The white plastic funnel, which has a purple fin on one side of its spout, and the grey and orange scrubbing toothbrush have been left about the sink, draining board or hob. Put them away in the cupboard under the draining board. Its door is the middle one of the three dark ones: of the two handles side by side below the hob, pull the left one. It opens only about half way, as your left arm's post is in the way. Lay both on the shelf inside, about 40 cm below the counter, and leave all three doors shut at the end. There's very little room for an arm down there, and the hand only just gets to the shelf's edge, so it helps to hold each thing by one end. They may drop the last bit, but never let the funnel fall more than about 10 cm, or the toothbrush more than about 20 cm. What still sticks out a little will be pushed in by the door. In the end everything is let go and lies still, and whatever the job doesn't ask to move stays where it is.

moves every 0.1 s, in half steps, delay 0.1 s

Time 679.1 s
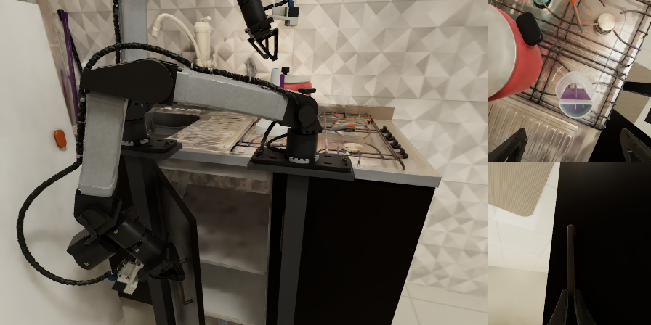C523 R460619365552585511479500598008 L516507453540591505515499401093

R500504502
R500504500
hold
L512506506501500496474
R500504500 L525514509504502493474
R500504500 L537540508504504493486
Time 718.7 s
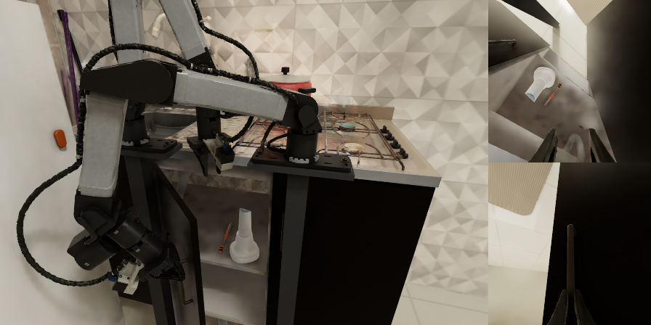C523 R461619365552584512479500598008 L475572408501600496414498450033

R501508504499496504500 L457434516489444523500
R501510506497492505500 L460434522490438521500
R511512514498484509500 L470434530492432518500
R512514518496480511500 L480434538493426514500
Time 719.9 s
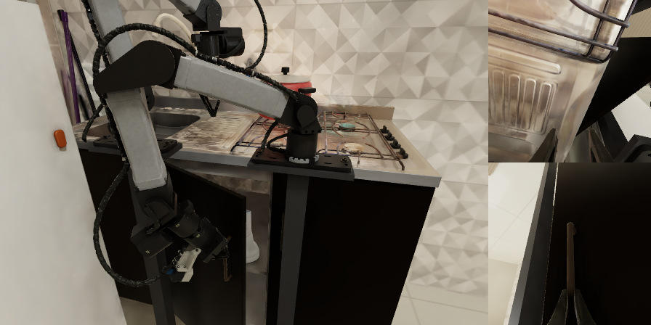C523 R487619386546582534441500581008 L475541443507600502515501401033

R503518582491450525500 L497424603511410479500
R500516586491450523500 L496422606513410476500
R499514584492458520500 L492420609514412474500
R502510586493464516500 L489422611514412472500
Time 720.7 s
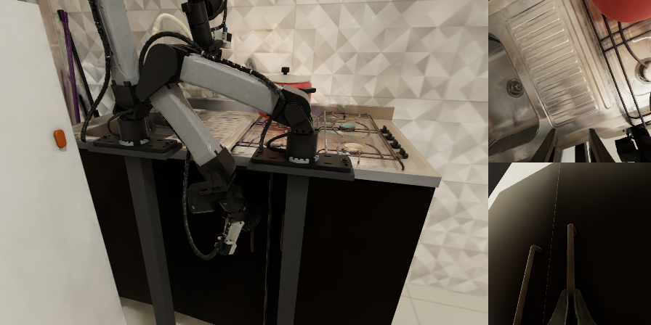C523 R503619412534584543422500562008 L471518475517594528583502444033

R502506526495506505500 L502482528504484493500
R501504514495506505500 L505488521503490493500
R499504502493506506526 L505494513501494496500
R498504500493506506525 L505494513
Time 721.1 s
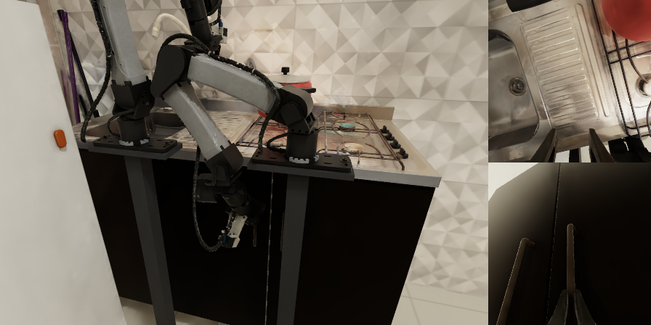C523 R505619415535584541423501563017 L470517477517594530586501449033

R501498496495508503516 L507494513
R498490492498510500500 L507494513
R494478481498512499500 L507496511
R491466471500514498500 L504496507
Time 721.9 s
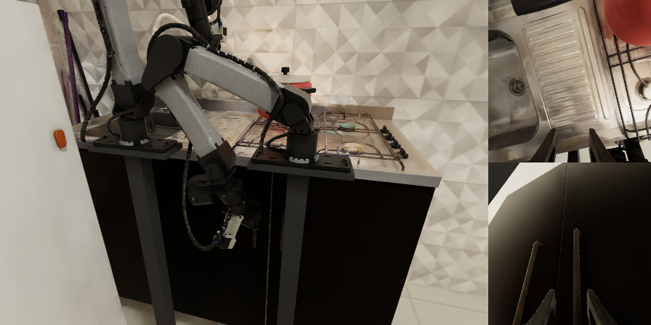C523 R501615409535585539423502564032 L471516478517593531587500451033

R480474492501506504500
R485480499501508504500
R488484501501506504500
R486486501501506506500
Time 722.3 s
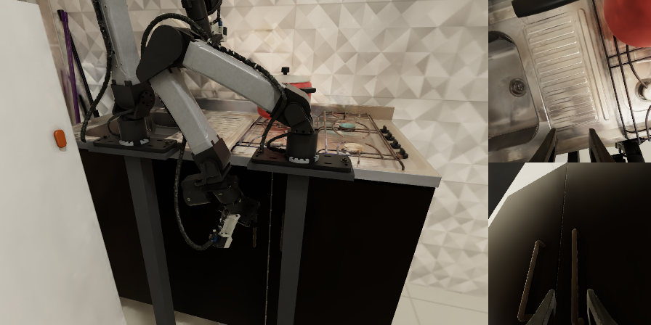C523 R500614408536585539423503564032 L471516479517593531587500451033

R484486502501506506500
R484486502501506506500
R486488501501504506500
R494492499
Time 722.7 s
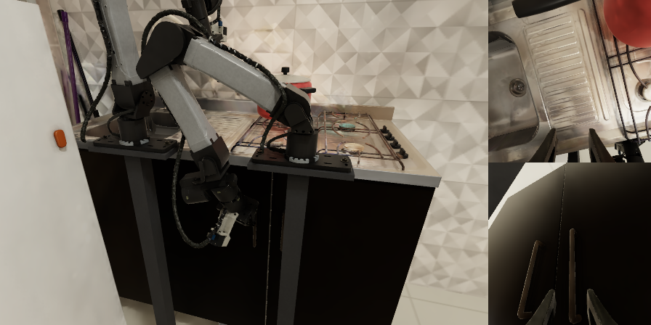C523 R498612408534586539424501565032 L471516479517593531587500451033

R502496500
R506498499
R504498499
hold
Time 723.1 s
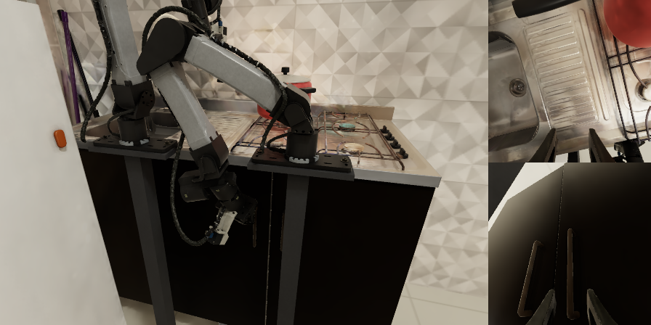C523 R498612408535586538425501566032 L471516479517593531587500451033

hold
hold
hold
hold
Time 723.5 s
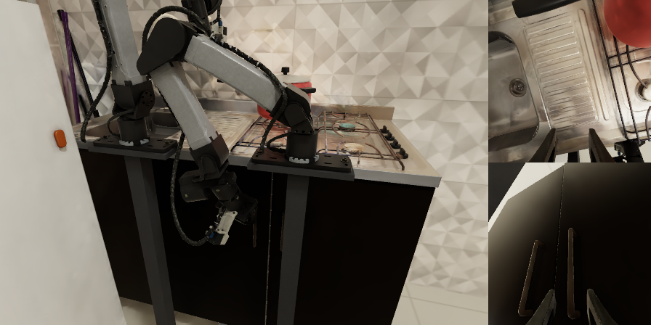C523 R498612408535586538425501566032 L471516479517593531587500451033

hold
hold
hold
hold
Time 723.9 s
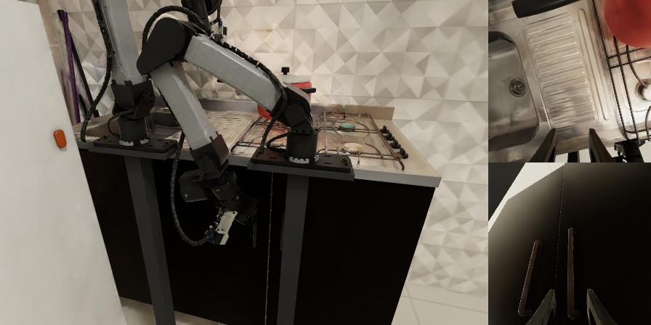C523 R498612408535586538425501566032 L471516479517593531587500451033

hold
hold
hold
hold
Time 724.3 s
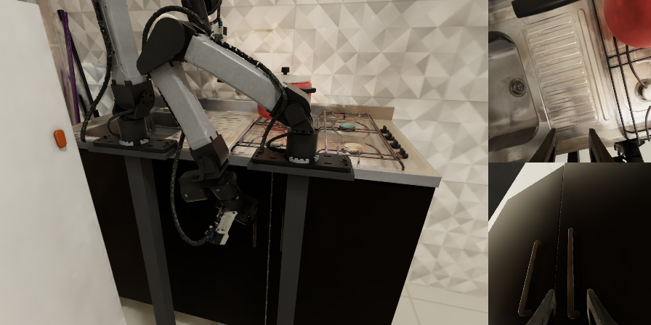C523 R498612408535586538425501566032 L471516479518593531587500451033

done
